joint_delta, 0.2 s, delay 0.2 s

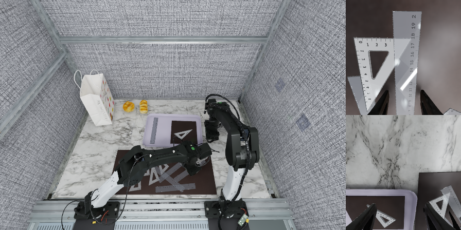R joints 6 109 88 -68 0 98, 358 -267 92, 0 0 -100, -100 4 0, 69. L joints -68 138 115 -60 -1 -11, 193 -153 21, 7 -11 -99, -84 -55 0, 43. Camera -126 -52 876, 64 0 -77, -1 -100 0

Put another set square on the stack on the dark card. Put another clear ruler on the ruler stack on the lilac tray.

R500500500500500500501 L497510485524499498498
